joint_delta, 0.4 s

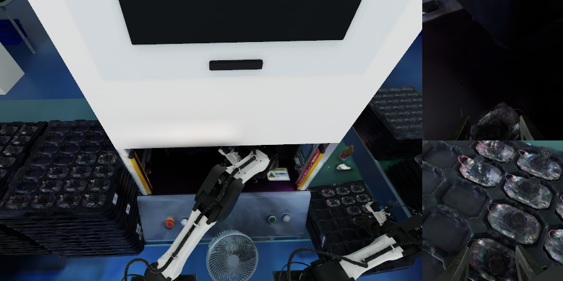R joints -72 180 140 -69 -46 -113, 255 -618 53, 62 44 -65, 56 -83 -3, 48. L joints -45 147 124 -81 -56 -106, 418 13 290, 49 68 -54, 81 -59 0, 48. Camera -65 72 1045, 63 -1 -77, -3 -100 -1

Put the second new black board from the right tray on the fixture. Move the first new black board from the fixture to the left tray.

R499494491516513496501 L500508511491517494499
